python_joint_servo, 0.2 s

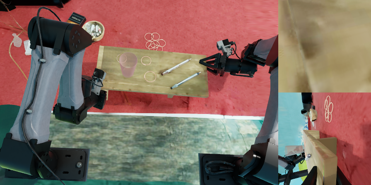R joints -22 183 116 -47 -70 -29, 410 -240 86, 23 93 -30, -2 -31 -95, 30. L joints -11 167 32 80 5 5, 272 185 68, 53 -20 -82, -32 -95 2, 30. Camera 35 1 848, 29 3 -96, 4 -100 -2
right.servo_j([-0.376, 3.192, 2.020, -0.828, -1.227, -0.514])
right.gripper.move(0.030)
left.servo_j([-0.191, 2.918, 0.560, 1.399, 0.087, 0.090])
left.gripper.move(0.030)

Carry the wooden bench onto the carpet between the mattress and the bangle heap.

right.servo_j([-0.379, 3.202, 2.044, -0.854, -1.219, -0.533])
right.gripper.move(0.069)
left.servo_j([-0.197, 2.925, 0.558, 1.419, 0.096, 0.126])
left.gripper.move(0.069)
